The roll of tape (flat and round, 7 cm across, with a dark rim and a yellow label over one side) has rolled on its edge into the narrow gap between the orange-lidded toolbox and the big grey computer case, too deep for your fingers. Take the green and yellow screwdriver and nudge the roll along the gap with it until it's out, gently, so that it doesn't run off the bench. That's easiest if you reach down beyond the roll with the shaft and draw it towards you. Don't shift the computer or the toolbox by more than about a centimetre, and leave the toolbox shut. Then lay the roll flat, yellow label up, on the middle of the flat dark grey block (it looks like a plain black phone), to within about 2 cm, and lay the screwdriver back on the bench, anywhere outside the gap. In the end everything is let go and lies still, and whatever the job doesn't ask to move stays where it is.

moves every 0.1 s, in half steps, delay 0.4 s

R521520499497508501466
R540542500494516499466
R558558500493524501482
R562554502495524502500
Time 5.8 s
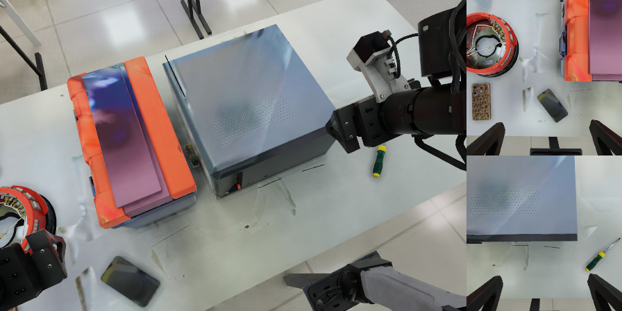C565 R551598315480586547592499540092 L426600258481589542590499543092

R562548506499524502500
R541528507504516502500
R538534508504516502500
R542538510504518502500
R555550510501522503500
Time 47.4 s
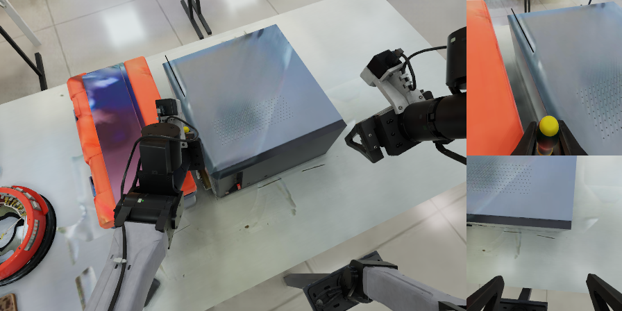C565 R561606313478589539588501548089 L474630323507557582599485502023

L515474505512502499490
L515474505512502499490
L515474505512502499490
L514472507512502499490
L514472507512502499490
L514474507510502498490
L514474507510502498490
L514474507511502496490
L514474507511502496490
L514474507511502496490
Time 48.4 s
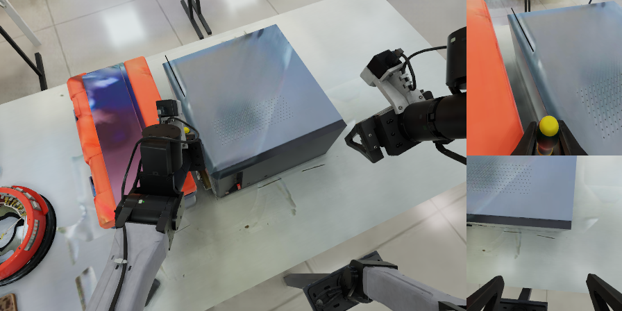C565 R561606313478589539588501548089 L475630323506557582599486502023

L514474507511502496490
L514474507511502496490
L513474506510502498490
L512476508510502498490
L512480508508504497490
L512484508508504497490
L512484508506504496490
L512484508506504496490
L501482507507502499490
L492480507506502501490
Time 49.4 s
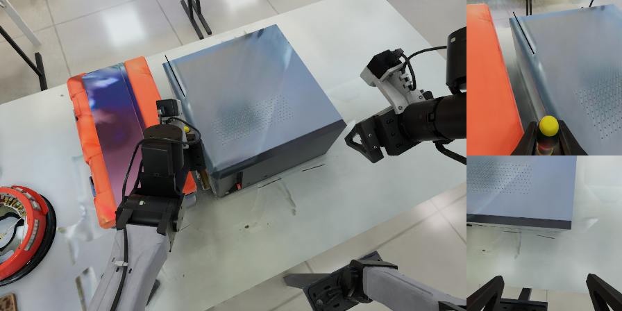C565 R561606313478589539588501548089 L475629323505556583599487503023

L480480526506498501490
L467480544506496501490
L462480566507494499490
L460486583505492498490
L479510563502494492490
L498526535497494487490
L510530503496498489490
L516530490495502493490
L521530477496504496490
L530524463494508495490
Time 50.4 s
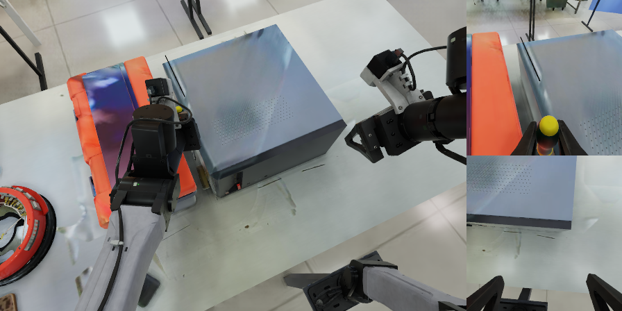C565 R561606313478589539588501548089 L471623332503550587598484506023

L534510454497510496490
L531500455499510497490
L527502469499510497490
L524504474497510496490
L522508478497510496490
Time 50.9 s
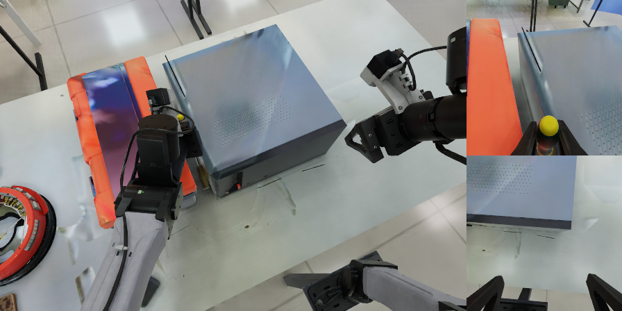C565 R561606313478589539588501548089 L473626328503551586598481507023

L523510476496510498490
L523510476496510498490
L520510483496508498490
L520510483496508498490
L520512483496510498490
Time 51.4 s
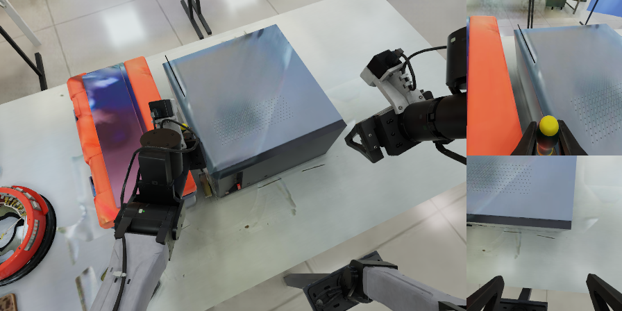C565 R561606313478589539588501548089 L475625322505549587598480505023

L521512481496510498490
L520510483496510498490
L517510488496508500490
L514512494494508499490
L513512496494508499490
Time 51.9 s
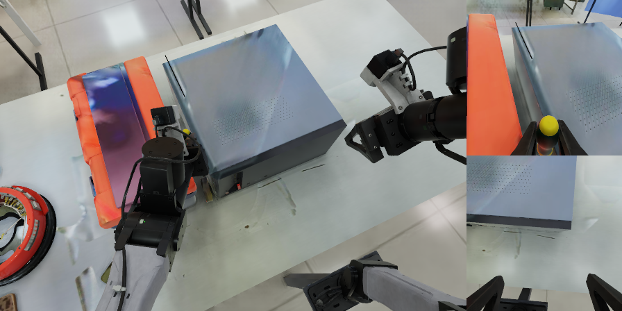C565 R561606313478589539588501548089 L476625319506549587598480504023

L513512496494508499490
L513512496494508499490
L513512496494508499490
L513512496494508499490
L513512496494508499490
L513512496496506500490
L513512496496506500490
L513512496496506500490
L513512496496506500490
L513512496496506500490
L512512495494506499490
L511510496495506497490
L511510496496504498490
L510508498
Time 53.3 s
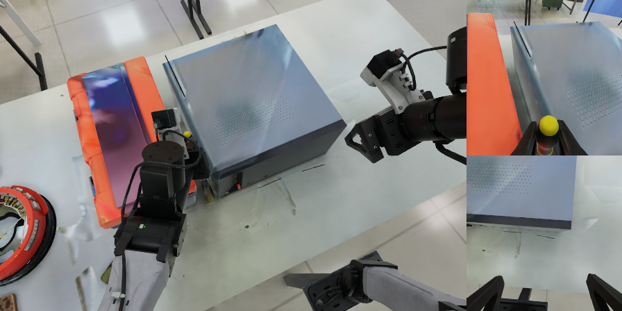C565 R561606313478589539588501548089 L477625318507549587598480503023

L510506498
L508506497
L506508496
L503508495496504500490
L505508487496504500490
L505510476495506502490
L509508469496506500490
L510506462
L507504463497502501490
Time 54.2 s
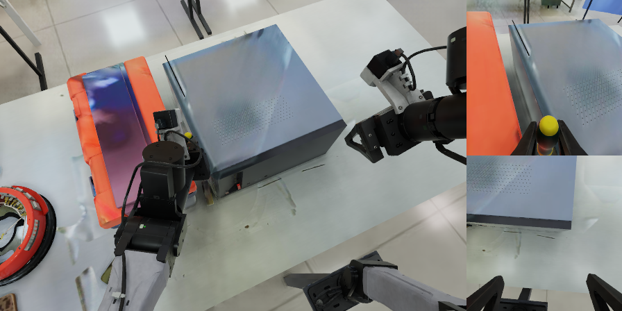C565 R561606313478589539588501548089 L477625318508550586598481502023

L506502465
L499502475
L497502479498498499490
L496502482
L496504480
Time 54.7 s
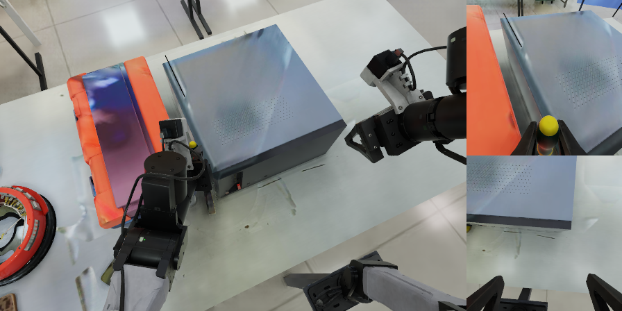C565 R561606313478589539588501548090 L480626312513551585598482496023

L495502484
L495502484500496500490
L493502483
L492502485
L489502490
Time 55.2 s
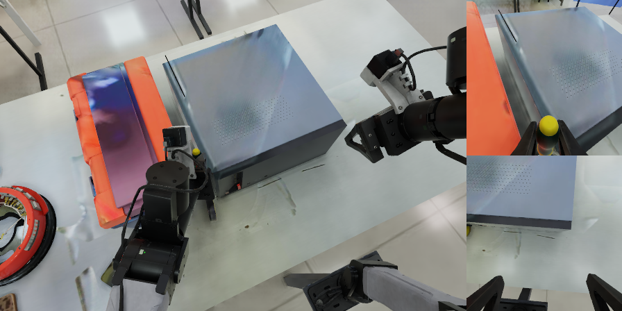C565 R561606313478589539588501548090 L482626308514551585598482494023

L486502497500494500490
L485502499500492500490
L484502501499492502490
L484500501500492500490
L484502501500492500490
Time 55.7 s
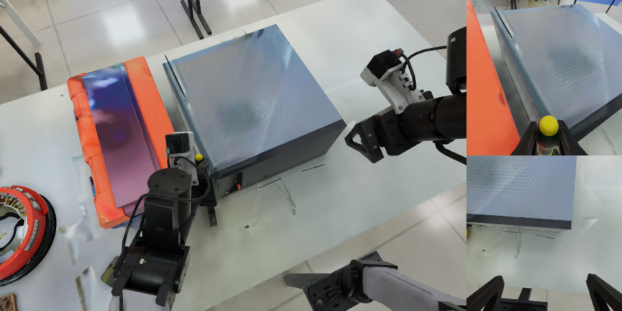C565 R561606313478589539588501548090 L483626306516552584598481492023

L484500501502492501490
L483500503502492501490
L483500503502492501490
L483500503502492501490
L483500503502492501490
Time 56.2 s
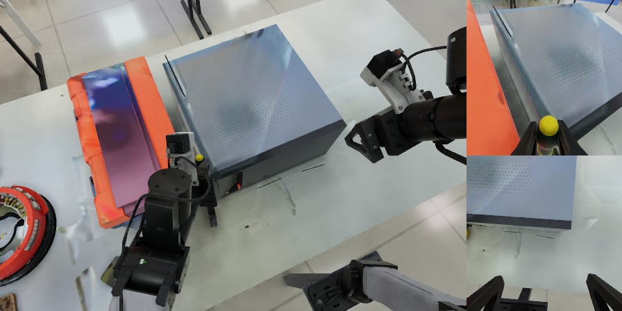C565 R561606313478589539588501548090 L484626306517552584598481492023

L483500503502492501490
L483500503502492501490
L483498503501492503490
L483494503503492504490
L483494503503492504490
L485494504503492504490
L485496504503492504490
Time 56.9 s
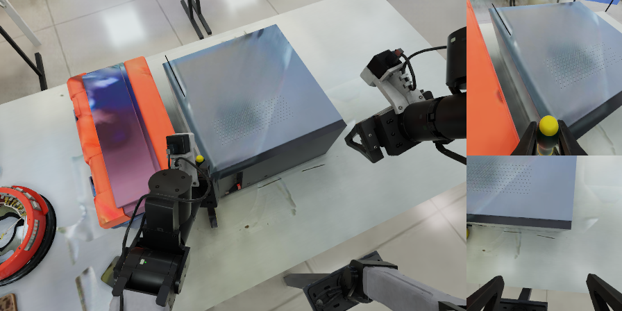C565 R561606313478589539588501548090 L484627305517552583598480492023

L485496504501492503490
L485496504501492503490
L485496504503492504490
L485496504503494504490
L485496504503494504490
L485496504503494504490
L485494504503492504490
L481496511503492504490
L478496516503492504490
L474496525502490505490
L472496533502490505490
L474496525502492505490
L476494517502492505490
L485490504504494506490
L490490493504496506490
L493490483502498505490
L491492473502498505490
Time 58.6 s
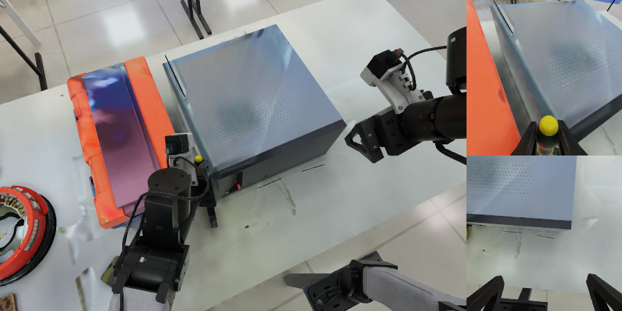C565 R561606313478589539588501548090 L483628306516553583598480494023

L494498468
L497506465497500505490
L495512475496498507490
L491514478495498506490
L492516480495498506490
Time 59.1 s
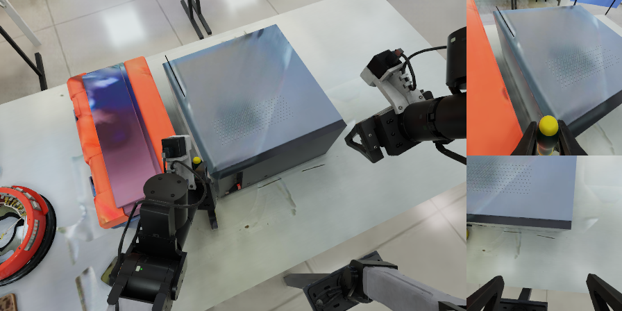C565 R561606313478589539588501548090 L483625303517550585598480492023

L491516478492498507490
L493514479494498508490
L493514479495498506490
L494518477492498507490
L492518480492496507490
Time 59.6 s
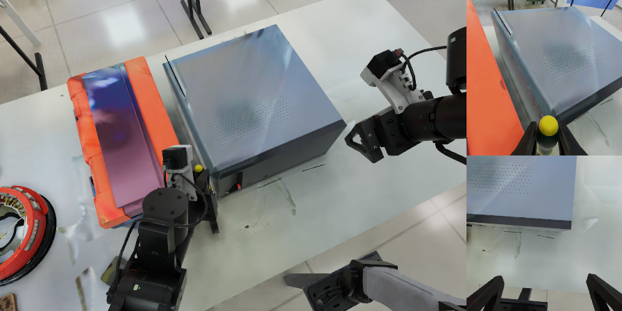C565 R561606313478589539588501548090 L484624299519549585597480490023

L491516487492496507490
L487516491494494508490
L485518495492494507490
L485518495492494507490
L485516495495494506490
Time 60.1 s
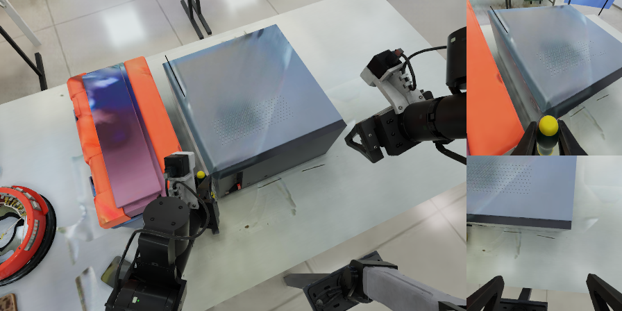C565 R561606313478589539588501548090 L485624296520549585597479488023

L485516495495494506490
L484516496495494506490
L486512497495494506490
L486510497495494506490
L485510499495494506490
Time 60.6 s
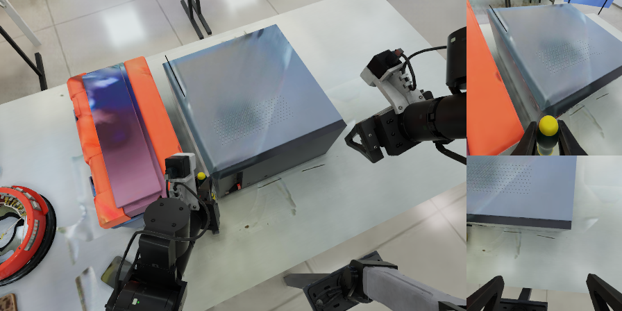C565 R561606313478589539588501548090 L485625295520550584597480489023

L485510499495494506490
L486510497495494506490
L485510499495494506490
L485510499495494506490
L486510497495494506490
L486510497495494506490
L486510497495494506490
L485510499495494506490
L485510499495494506490
L487508500496494507490
L487506500497494505490
L487506500497494505490
L487506500497494505490
L487506500497494505490
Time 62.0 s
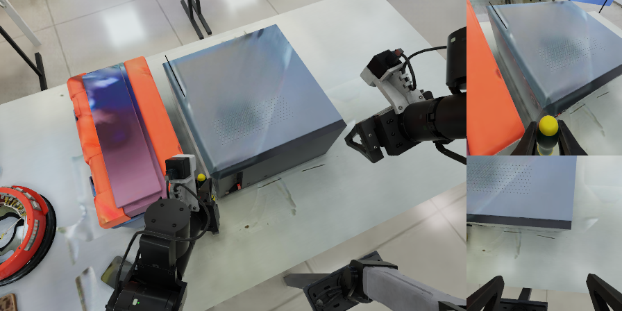C565 R561606313478589539588501548090 L485625295520551584597480489023

L487506500497494505490
L488506501497494505490
L488504501497496505490
L493502501
L496500500
L496498503
L496498503
L498498504
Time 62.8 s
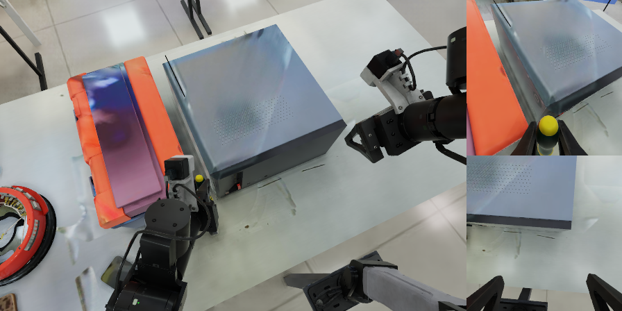C565 R561606313478589539588501548090 L484626295518552584598481491023

L498496504
L496494500
L495492497
L495490493500502504490
L492486489499502506490
L485476481496502509490
L478466473494502508490
L463446466490502506490
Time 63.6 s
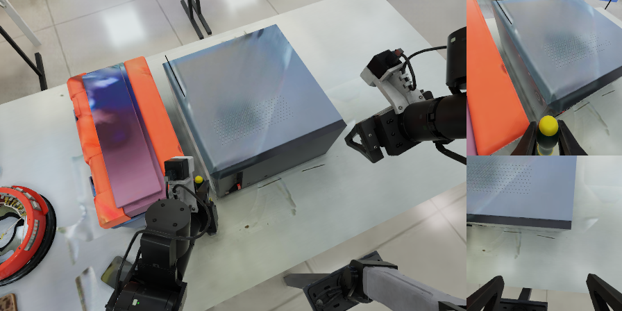C565 R561606313478589539588501548090 L484627294517553583598481492023

L453430461487500503490
L449428454482500500490
L472456461483506498490
L472478454475508496490
L462492447469508495490
